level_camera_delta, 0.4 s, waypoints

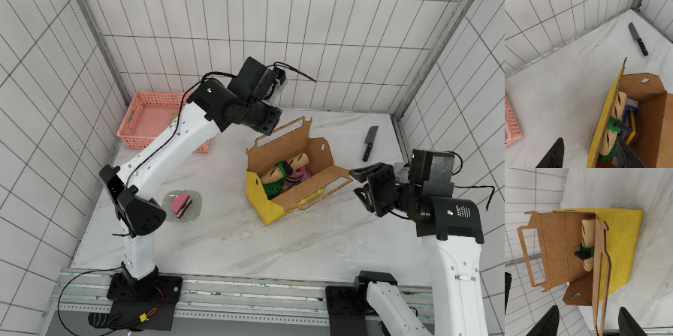R 256 576 350, -38 65 66, 36 76 -55, 49. L 48 527 517, 41 71 57, 80 1 -60, 49. Camera 856, 1 83 56, 100 -1 0

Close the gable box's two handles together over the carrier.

R500504493496500500501 L459510453496544504501
